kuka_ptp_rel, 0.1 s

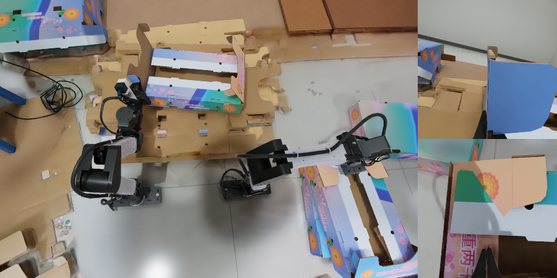R joints -84 79 69 -47 1 0, 34 -584 202, 5 -55 -83, -100 -9 0, 0. L joints -8 84 24 68 -2 -14, 406 178 245, 98 -11 15, -14 -96 25, 3. Camera -151 -29 1017, 36 -6 -93, -8 -100 3

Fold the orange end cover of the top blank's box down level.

R: PTP_REL {A1 -0.01, A2 0.14, A3 1.13, A4 -1.02, A5 0.00, A6 -0.01}
L: GRIP(0.0)
